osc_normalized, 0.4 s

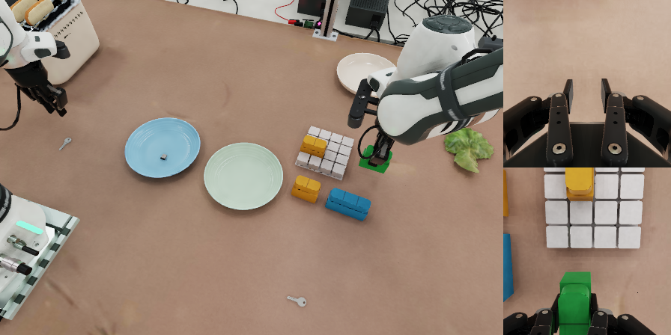R 424 -219 78, 0 -1 -100, 100 -10 0, 32. L 326 633 58, 0 0 -100, -3 -100 0, 35. Camera -98 -70 719, 52 17 -84, 31 -95 0

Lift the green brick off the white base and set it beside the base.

[-0.006, -0.040, -0.119, 0.000, 0.000, 0.000, 0.98, 0.000, 0.000, 0.000, 0.000, 0.000, 0.000, 0.23]
